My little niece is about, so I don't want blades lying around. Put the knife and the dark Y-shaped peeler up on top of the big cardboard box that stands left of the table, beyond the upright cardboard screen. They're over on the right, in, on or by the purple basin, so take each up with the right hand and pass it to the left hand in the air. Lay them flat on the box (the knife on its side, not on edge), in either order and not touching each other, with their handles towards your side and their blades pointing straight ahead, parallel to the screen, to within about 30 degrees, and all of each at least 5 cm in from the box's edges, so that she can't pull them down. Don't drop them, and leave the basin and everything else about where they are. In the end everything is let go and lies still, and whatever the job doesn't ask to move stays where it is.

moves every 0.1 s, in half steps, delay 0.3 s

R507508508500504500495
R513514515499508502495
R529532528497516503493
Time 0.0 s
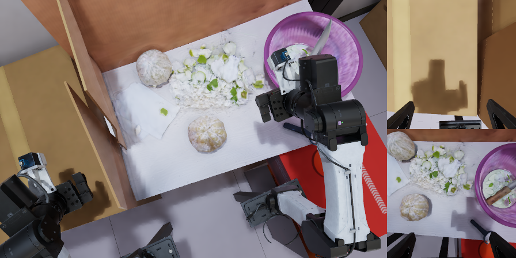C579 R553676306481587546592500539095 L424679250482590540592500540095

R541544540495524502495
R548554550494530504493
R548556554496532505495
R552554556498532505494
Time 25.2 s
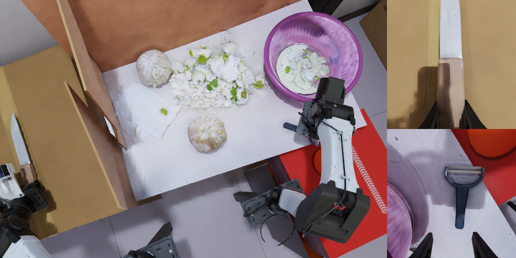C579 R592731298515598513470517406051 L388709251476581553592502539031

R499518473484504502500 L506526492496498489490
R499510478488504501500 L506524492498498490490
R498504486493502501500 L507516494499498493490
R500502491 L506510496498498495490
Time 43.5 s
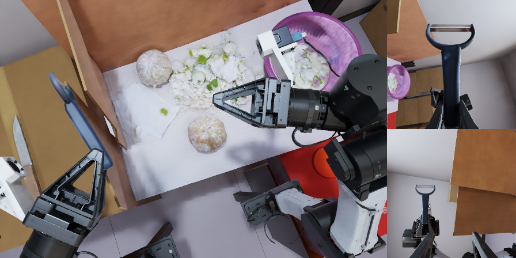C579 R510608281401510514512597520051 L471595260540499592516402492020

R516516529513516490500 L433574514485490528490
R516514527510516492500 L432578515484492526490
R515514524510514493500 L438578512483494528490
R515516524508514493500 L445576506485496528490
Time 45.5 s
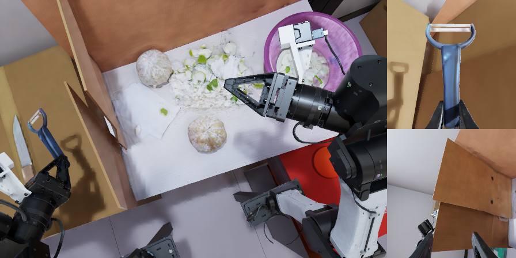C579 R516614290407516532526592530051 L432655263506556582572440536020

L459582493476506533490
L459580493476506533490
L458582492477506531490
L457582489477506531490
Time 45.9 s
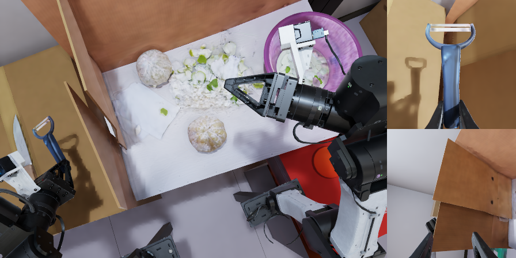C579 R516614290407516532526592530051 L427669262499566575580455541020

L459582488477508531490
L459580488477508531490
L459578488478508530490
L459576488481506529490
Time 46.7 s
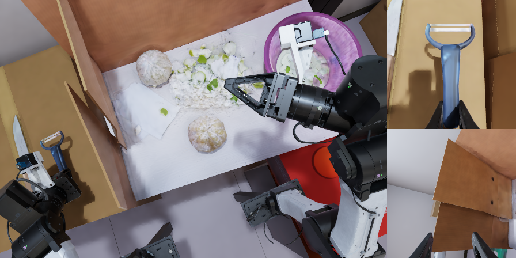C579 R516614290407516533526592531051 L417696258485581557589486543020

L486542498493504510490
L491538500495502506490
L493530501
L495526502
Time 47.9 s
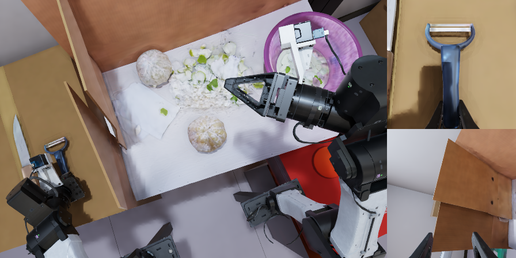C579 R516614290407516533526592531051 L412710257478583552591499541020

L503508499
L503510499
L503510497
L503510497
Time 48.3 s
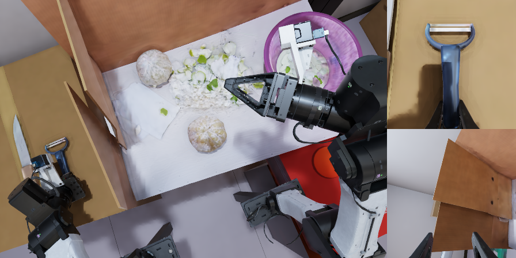C579 R516614290407516533526592531051 L412711257477582552591499541020

L503508499
L503506499
hold
hold
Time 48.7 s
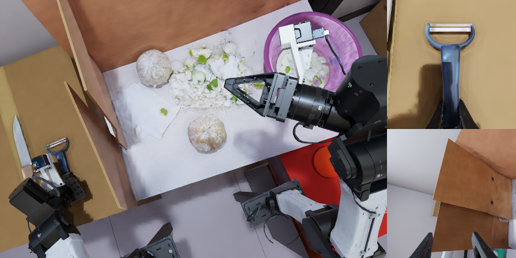C579 R516614290407516533526592531051 L412711257478583552591499541020

hold
L500502500499500497514
L500500500499500497508
L500498500499500497515
L500494500499500497506
L501484498499500497512
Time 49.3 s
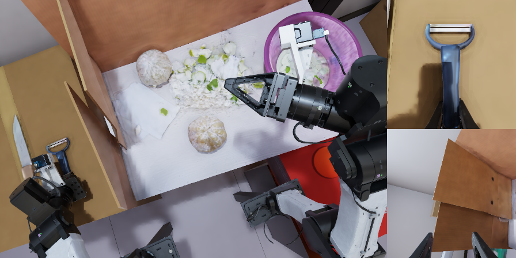C579 R516614290407516533526592531051 L412711257478583551591500540025

L502472495501500498509
L504444491500500500513
L507422485500500500509
L510408483500500500508
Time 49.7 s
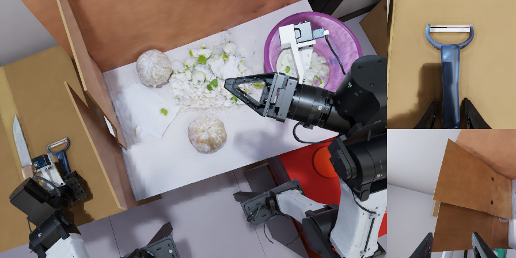C579 R516614290407516533526592531051 L412711257478583551591499540040

L513410475
L515428472
L516442470498500495500
L514462473498500495500
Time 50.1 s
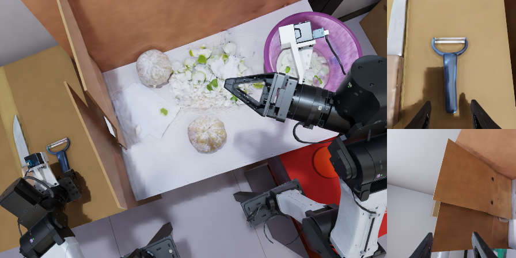C579 R516614290407516533526592531051 L412701257477582552592501540053

L513472480498500495500
L511480485
L507480490
L506482492
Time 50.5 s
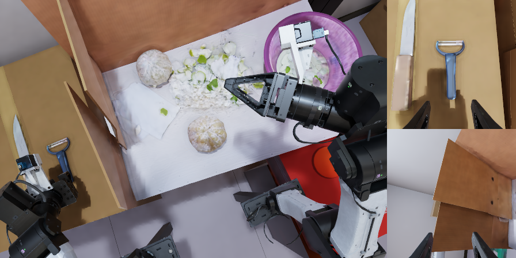C579 R516614290407516533526592531051 L413693255477582552592501540054

L503482493
L502480495
L502480495
L502484496
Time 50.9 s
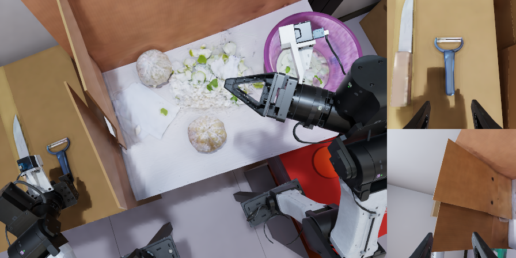C579 R516614290407516533526592531051 L414693253478584550592500539054

L503490497
L503496499
hold
hold
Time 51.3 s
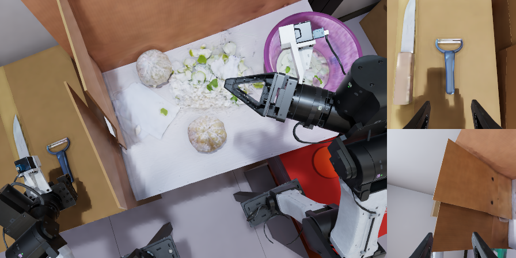C579 R516614290407516533526592531051 L414691253478583551592500540054

hold
hold
hold
hold
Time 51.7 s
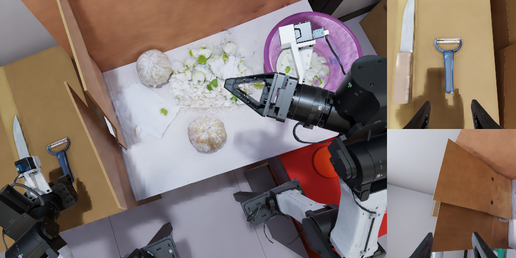C579 R516614290407516533526592531051 L415691253479583551592499539054

hold
hold
hold
hold
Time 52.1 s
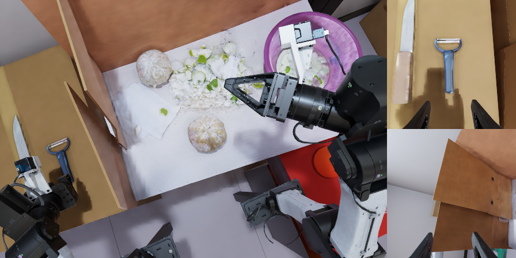C579 R516614290407516533526592531051 L415691253479583551592499539054

hold
hold
hold
hold
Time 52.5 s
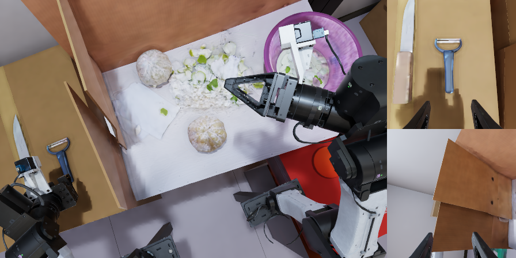C579 R516614290407516533526592531051 L415691253479583551592499539054

done
